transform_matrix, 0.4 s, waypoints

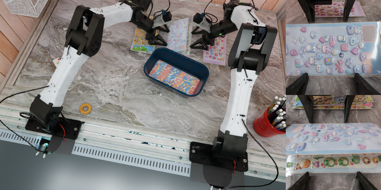R 504 -178 13, 1 74 -67, 100 -2 0, 78. L 494 -52 13, 0 -83 -56, -100 1 0, 78. Camera -145 -60 725, 42 8 -91, 18 -98 0
right matrix: 0.012 1.000 0.010 0.504 0.670 -0.015 0.742 -0.178 0.742 -0.002 -0.670 0.013; gripper: 0.078
left matrix: -0.005 -1.000 -0.003 0.494 -0.559 0.005 -0.829 -0.052 0.829 -0.003 -0.559 0.013; gripper: 0.078

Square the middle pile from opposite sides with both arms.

right matrix: 0.022 1.000 -0.013 0.499 0.698 -0.006 0.716 -0.178 0.716 -0.024 -0.698 0.004; gripper: 0.080
left matrix: 0.011 -1.000 -0.005 0.488 -0.594 -0.002 -0.804 -0.039 0.804 0.012 -0.594 0.007
